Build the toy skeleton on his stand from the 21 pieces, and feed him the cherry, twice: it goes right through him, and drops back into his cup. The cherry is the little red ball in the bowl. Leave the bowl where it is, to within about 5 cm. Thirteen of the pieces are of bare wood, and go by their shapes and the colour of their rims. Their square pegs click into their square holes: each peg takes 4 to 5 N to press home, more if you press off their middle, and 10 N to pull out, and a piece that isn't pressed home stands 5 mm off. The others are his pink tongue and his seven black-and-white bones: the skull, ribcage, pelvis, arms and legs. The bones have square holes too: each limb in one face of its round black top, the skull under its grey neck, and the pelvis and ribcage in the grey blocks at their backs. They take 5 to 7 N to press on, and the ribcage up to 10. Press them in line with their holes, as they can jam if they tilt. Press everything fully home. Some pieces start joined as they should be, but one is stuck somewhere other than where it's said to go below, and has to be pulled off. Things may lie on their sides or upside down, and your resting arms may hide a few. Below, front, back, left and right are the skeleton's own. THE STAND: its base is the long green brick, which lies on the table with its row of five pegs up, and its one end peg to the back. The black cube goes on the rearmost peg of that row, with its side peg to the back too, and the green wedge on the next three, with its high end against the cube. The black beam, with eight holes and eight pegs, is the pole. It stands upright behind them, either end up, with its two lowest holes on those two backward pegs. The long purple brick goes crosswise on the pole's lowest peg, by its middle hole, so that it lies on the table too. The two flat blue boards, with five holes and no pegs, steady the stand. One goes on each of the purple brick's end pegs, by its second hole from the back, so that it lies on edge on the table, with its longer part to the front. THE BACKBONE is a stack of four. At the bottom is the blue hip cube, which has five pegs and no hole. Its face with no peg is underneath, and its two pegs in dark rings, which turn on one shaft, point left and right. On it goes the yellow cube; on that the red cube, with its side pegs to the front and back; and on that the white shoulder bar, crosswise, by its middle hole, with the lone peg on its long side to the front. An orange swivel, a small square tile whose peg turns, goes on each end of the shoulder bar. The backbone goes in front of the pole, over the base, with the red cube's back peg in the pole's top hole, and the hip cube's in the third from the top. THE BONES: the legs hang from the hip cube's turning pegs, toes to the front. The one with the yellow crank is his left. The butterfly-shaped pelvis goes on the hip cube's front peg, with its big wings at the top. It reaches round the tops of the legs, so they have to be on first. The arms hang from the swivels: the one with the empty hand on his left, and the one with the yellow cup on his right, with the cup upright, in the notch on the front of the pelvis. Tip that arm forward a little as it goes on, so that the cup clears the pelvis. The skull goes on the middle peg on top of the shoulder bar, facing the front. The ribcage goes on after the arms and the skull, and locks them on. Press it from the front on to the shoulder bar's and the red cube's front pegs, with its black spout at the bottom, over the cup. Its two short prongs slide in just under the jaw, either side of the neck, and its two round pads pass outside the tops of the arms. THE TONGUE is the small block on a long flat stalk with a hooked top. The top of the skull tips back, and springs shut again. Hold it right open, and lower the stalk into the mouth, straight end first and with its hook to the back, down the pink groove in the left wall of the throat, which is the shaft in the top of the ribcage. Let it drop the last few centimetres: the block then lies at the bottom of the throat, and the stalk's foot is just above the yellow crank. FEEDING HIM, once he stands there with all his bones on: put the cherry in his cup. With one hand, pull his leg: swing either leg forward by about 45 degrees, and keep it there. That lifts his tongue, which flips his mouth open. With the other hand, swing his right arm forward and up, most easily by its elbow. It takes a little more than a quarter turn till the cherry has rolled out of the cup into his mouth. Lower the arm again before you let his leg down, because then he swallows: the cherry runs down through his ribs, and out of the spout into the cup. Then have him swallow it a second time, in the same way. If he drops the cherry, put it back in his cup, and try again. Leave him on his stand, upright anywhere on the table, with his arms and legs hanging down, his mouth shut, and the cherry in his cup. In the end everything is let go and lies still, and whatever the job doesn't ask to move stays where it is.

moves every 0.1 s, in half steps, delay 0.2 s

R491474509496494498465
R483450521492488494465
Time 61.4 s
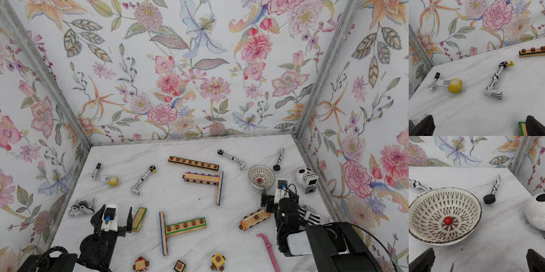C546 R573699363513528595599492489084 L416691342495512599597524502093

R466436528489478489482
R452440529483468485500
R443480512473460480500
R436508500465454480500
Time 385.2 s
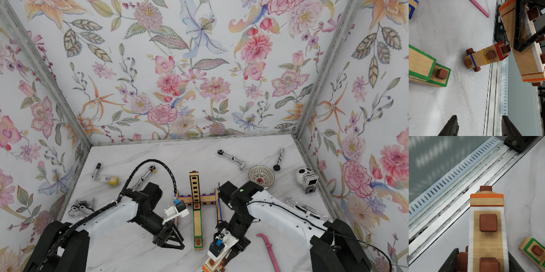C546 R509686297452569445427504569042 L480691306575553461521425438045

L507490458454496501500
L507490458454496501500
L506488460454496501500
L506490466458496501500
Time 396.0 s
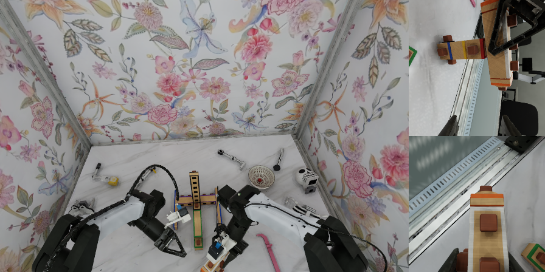C546 R507690296451566444427503568042 L482689298576542450525410463045

R504512502
R504512502
R504514502
R504514502
R504514502
R504514502
R504514502
R510524505503500486490
R516536505503498476490
R523548511512498473490
R531562514522496469490
R535572514516494471490
R541584515510494471490
R528558508509494483490
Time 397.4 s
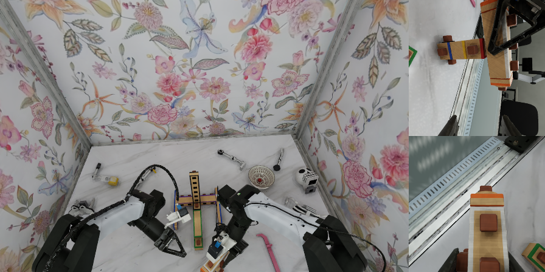C546 R507690296450566444427504569042 L482689298576542450525410463045

R514526503512496497490
R516526499507496484490
R516526501502496472490
R527550512514496465490
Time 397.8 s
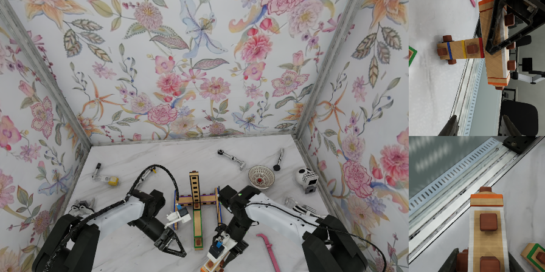C546 R508691297449565444427502569042 L482689298576542450525410463045

R541572517527494458490
R524538505515496479490
R506506496502498498490
R500498496498500500490
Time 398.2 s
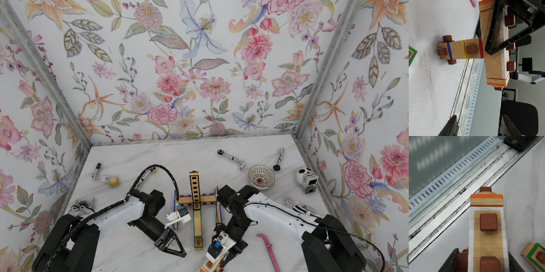C546 R507691297450567445427503569042 L482689298576542450525410463045

R498490496498500504490
R498492496
R498492496
R498492496
R498492496
R498492496
R498492496
R498492496
R498492496
R498492496
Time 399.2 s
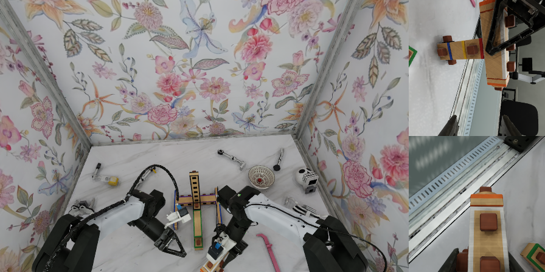C546 R507691297450567444427503568042 L482689298576542450525410463045

R498492498
R498492498
R500494498
R500494498
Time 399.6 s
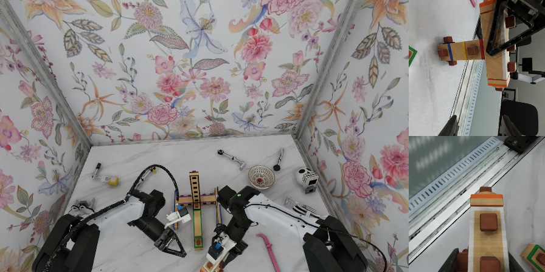C546 R507691296450566444427503568042 L482689298576542450525410463045

R500494498
R500494498
R500494498
R500494498
R500494498
R500496498
R500496500
R500496500
R500496500
R500496500 L494500530508496497540
R500496500 L488502559518492493540
R500496500 L485502583527490492524
R500496500 L482502601531484490505
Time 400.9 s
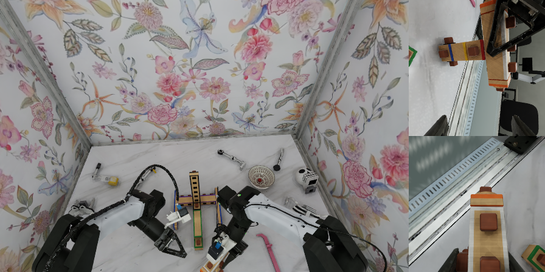C546 R507691296450566444427503568042 L481688300577542451524411462085

L482504603533480490500
L485504587529482492500
L486496591529476488500
L488486599531472484500
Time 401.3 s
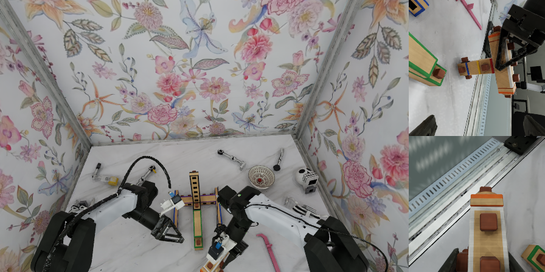C546 R507690296450566444427503568042 L478688313583543465524415453089

L491484584525476486500
L491472580527474482500
L491462580529472478500
R498468502 L487448585536472472500
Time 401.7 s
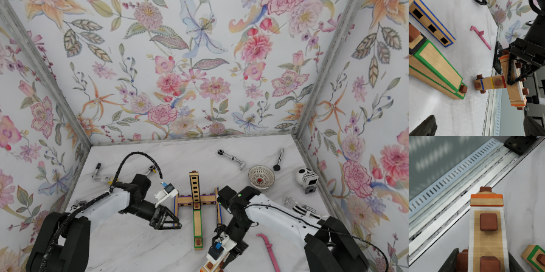C546 R507690296450566444427503568042 L476687324589541480526419448089

R498438502 L486436589540474468500
R489414517502508498490 L491436578540480470500
R484408527504514496490 L494440564540486474500
R484414533500520492490 L495440556540490476500
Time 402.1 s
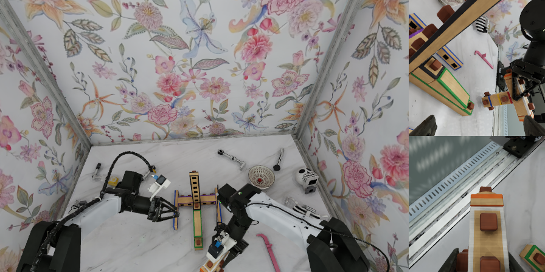C546 R506684297449566445427501569042 L474682334595532497524423441089

R481428541499530488490 L495438550543494479500
R477436553501538488490 L493436546545496479500
R479454551501536486490 L494440538543496483500
R476458563501540488490 L494440534549498483500
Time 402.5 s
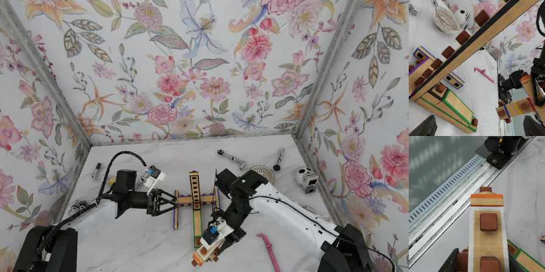C546 R502669302443567452435499576042 L474676339597522504519429433089

R473460572503544488490 L496440532553498483500
R476472569503540488490 L496444528549498487500
R473476580503544490490 L496448526553498487500
R470474590504548494490 L496450526555500487500
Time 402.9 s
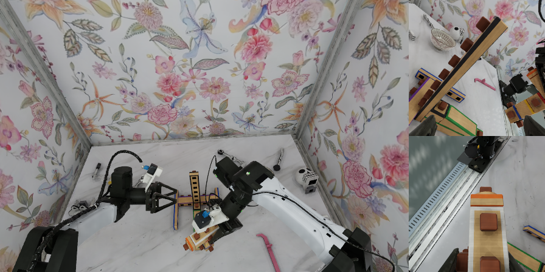C546 R499660308437567461448501586042 L475671342599514507514439422089

R471478586506542496490 L497460522549498491500
R468472594508544500490 L499468524551498491500
R464468602508546502490 L499474524551496491500
R468472598508542502490 L499482524545496493500
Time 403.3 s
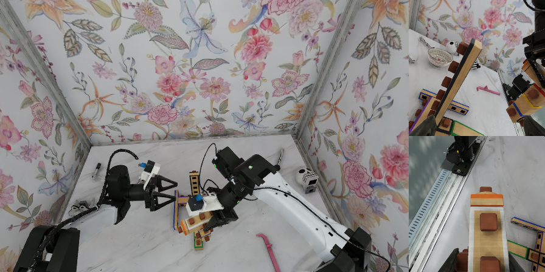C546 R495655316432568472467505594042 L475665343600506506509457410089

R468476600508540504490 L501482522547494493500
R472482598508536504490 L501480520547494493500
R472484596510534505490 L503482518544494495500
R477488587512528505490 L501486518534494494500
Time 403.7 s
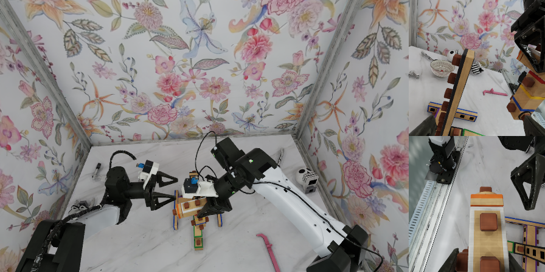C546 R492651324427566482482507598042 L475664345600502506506472404089

R481494579514522505490 L501488518534492494500
R483498575514518505490 L501490520534492494500
R483500573516516505490 L503490520532492494500
R484496571516512503490 L503490518528492494500
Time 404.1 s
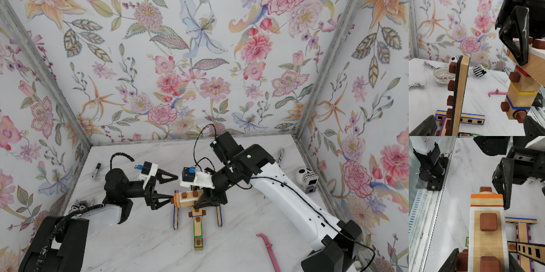C546 R491652329426566486489509599042 L476663345600500505505483402089

R486494567518510503490 L503490518526492496500
R488492567518508503490 L503490518524492496500
R492496562516508503490 L501490518522492495500
R492496562516508503490 L503490518520492495500
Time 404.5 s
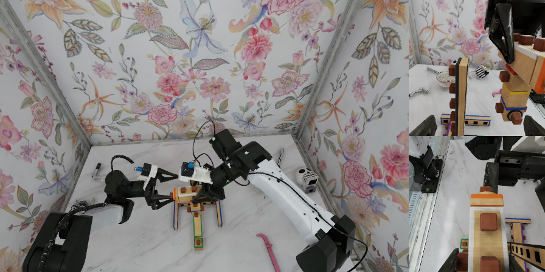C546 R490652333425565487491508599042 L476663346600499505505489401089

R493496552516506501490 L501490518518492495500
R491496546516504503490 L501490518516492495500
R491494542516504503490 L501490518514492495500
R494496540516504501490 L501492518512492495500
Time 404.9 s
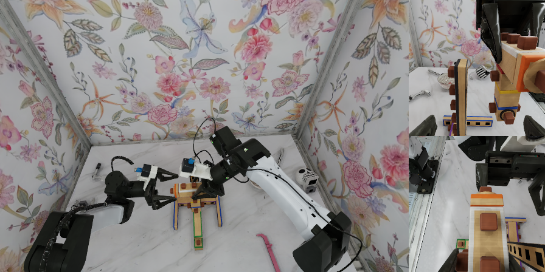C546 R490652336425565489492508599042 L476663346600499505504493400089

R494496540516504501490 L501490518512492497500
R494496540516504503490 L501492518510492497500
R494498540514504503490 L501492518510492497500
R494498540514504501490 L501490518510492497500
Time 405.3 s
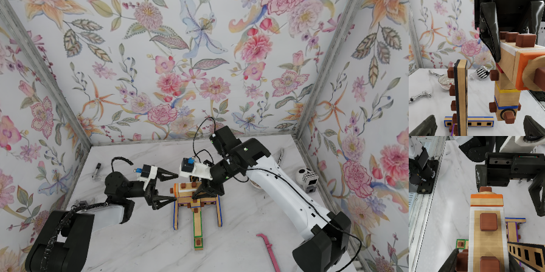C546 R490651336425565489492508599042 L476663346600498504504494400089

R492498540516504503490 L501490518510490497500
R492498540516504503490 L501490518510490497500
R492496540516504503490 L501490518508490497500
R492496540516504503490 L501490518508490497500
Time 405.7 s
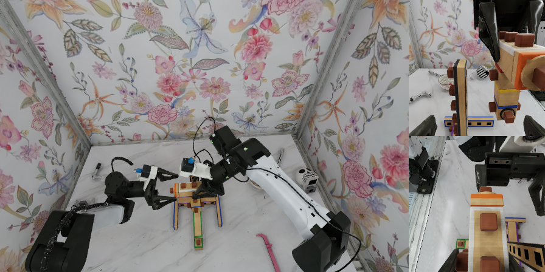C546 R490651336425565489492508599042 L476663346600498504504494400089

R492496540516504503490 L501488518508490497500
R491496546518506503490 L501484524512488495500
R489494553522506503490 L502480530516484493500
R488494557524506503490 L502478536519482491500
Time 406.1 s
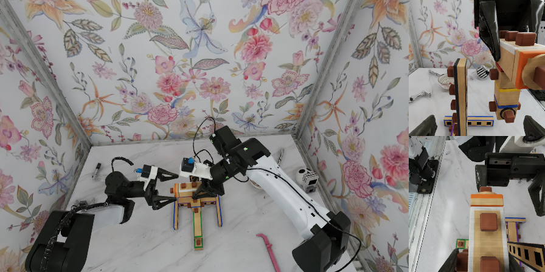C546 R490652336425565489492508599042 L476663346600499504504494400089

R488492557524506503490 L502474540521480491500
R491494550522506503490 L500476538521482491500
R493494544520506503490 L500476534518484493500
R494494534514504501490 L500482526514488495500
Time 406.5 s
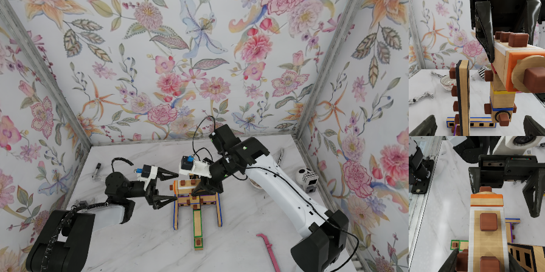C546 R489651339425565492493504600042 L476663347600498506506496400089

R497496524510504501490 L499486520510490495500
R499496518508502500490 L499488516506494496500
R501498512506502500490 L499492510504496498500
R499498510 L499494510504496498500
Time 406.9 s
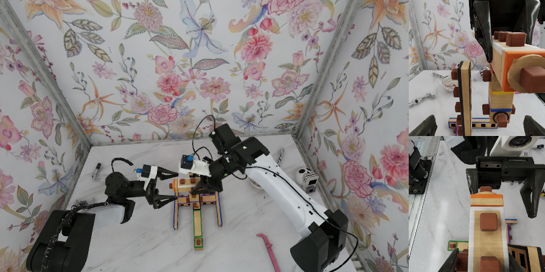C546 R489651339424565492493504600042 L476663347600497507506497400089

R499498512506502500490 L499492512504494498500
R499498514506502500490 L499490514506494496500
R497496514508502500490 L499488514508492497500
R497496516508502502490 L499488516508492497500
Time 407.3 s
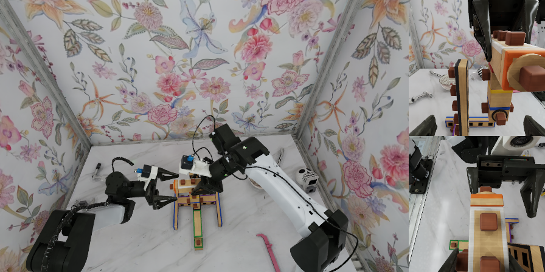C546 R489652339425566491493505600042 L476663346600498505505495400089

R497494516508502502490 L499488516510492497500
R497496516508502502490 L499486516510492497500
R497496516508502502490 L499486516508490497500
R497496516508502502490 L499488516508490497500
R497496516508502502490 L499486518508490497500
R495494516508502502490 L499486516510490497500
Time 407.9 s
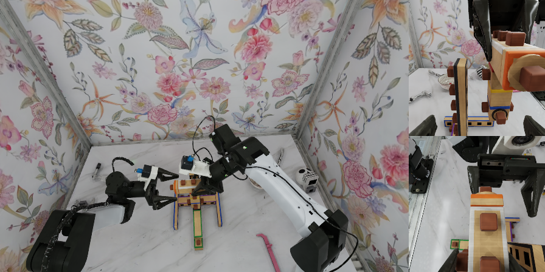C546 R489652339425566491493505600042 L476664346600499504504494400089

R495496516508502502490 L499486516510490497500
R497496516508502502490 L499484516510490495500
R497496514508502502490 L499484516510490495500
R497496514508502502490 L499484516512490495500
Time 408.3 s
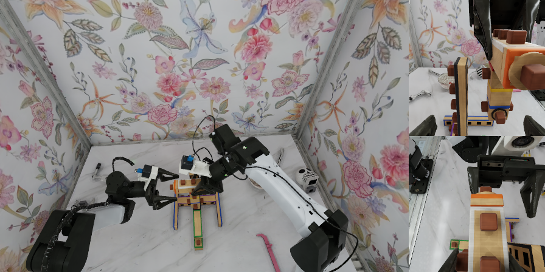C546 R489652339425566492493505600042 L476664346600499504504493400089

R497496514506502500490 L499486516512490497500
R499498512506502500490 L499490512508492497500
R499498512506502500490 L500494508504496498500
R499498512506502500490 L500494508504496498500
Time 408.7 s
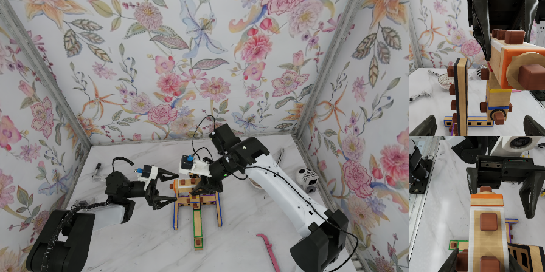C546 R489651339425565492493504600042 L476664346600499504504494400089

R499498512506502500490 L499494510504494498500
R499498512506502500490 L499492512506492496500
R499498512506502500490 L499490514506492496500
R499498510 L499490514508492497500
